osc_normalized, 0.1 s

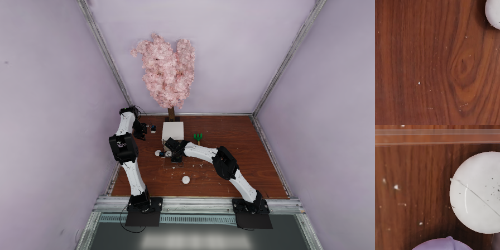R 287 154 32, 22 26 -94, 97 2 23, 49. L 404 373 130, 2 -16 -99, -100 -3 -1, 53. Camera -116 50 876, 64 2 -77, 1 -100 -1

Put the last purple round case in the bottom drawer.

[0.000, 0.000, 0.000, 0.000, 0.000, 0.000, 0.08, -0.005, -0.008, -0.001, 0.000, 0.000, 0.000, -0.24]
